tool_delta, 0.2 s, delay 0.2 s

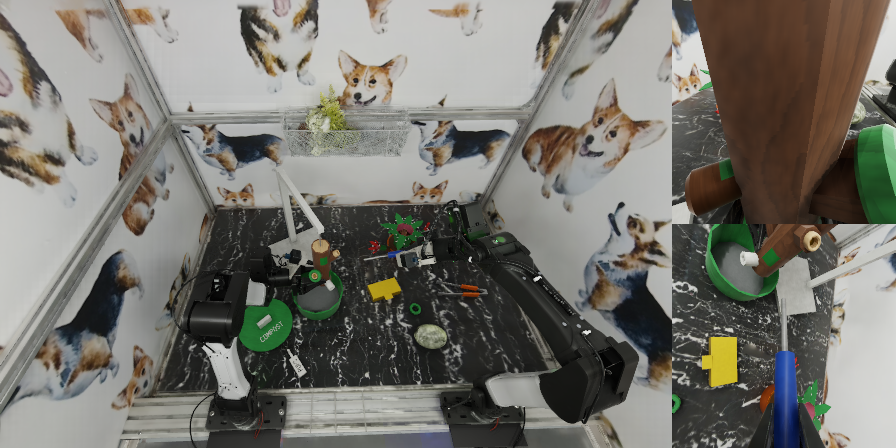R 186 629 452, -64 66 40, -22 -65 73, 15. L -53 762 468, 99 7 14, 14 -1 -99, 51. Camera 893, -1 75 66, 100 1 0

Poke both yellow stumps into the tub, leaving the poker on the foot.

R538550505511493462485 L500500500500500500491
